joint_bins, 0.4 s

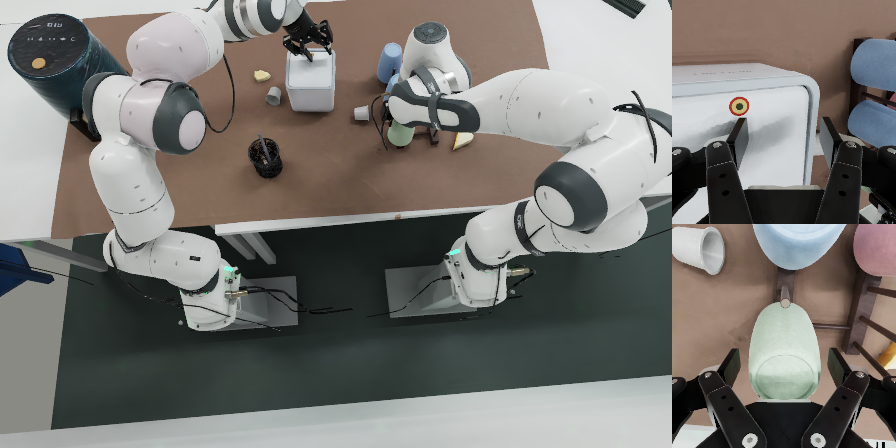R joints 12 -16 15 -148 5 133 18, 375 -211 100, 1 0 -100, 11 -99 0, 86. L joints -18 23 -15 -96 -22 127 -12, 591 17 145, -4 -42 -91, -6 -90 42, 60. Camera -221 28 1098, 29 -2 -96, -8 -100 -1

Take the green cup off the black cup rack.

128 128 128 128 128 128 128 79 128 128 128 128 128 128 128 176
